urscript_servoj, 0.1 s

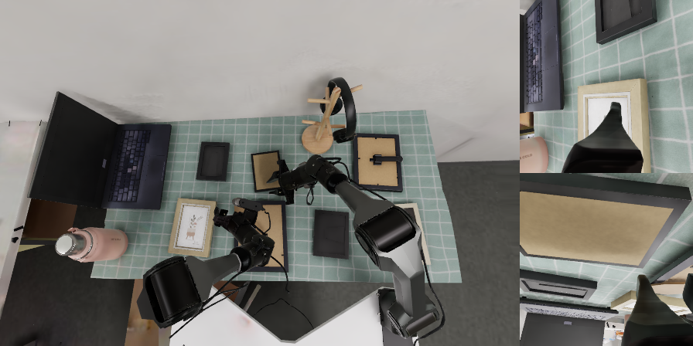R joints 31 128 -82 59 45 62, 338 51 61, -6 64 -76, -97 -22 -10, 30. L joints -62 108 -42 54 66 -82, 242 195 91, 48 59 -65, -12 -69 -71, 64. Camera 153 8 893, 27 10 -96, 4 -100 -9
servoj([0.5400, 2.2342, -1.4357, 1.0375, 0.7877, 1.0823]) # right
rq_move(177) # right
servoj([-1.0762, 1.8820, -0.7374, 0.9436, 1.1461, -1.4316]) # left
rq_move(90) # left

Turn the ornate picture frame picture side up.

servoj([0.4604, 2.1799, -1.3114, 1.0322, 0.8445, 0.9287]) # right
rq_move(160) # right
servoj([-1.0762, 1.9341, -0.8698, 0.9435, 1.1218, -1.3375]) # left
rq_move(105) # left
